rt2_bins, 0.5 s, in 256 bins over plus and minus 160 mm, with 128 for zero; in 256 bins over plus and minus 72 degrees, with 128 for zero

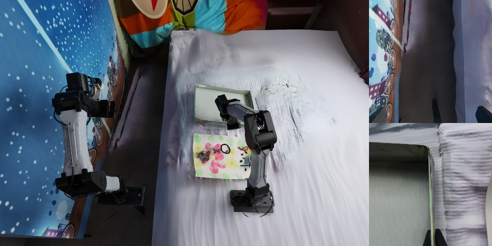R 390 -285 31, 17 -52 -83, -98 0 -20, 5. L 275 351 311, 49 -1 -87, -1 -100 0, 95. Camera -196 5 981, 53 1 -85, 2 -100 0

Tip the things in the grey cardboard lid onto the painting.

0 127 126 132 125 128 129 255 128 128 128 128 128 128 0
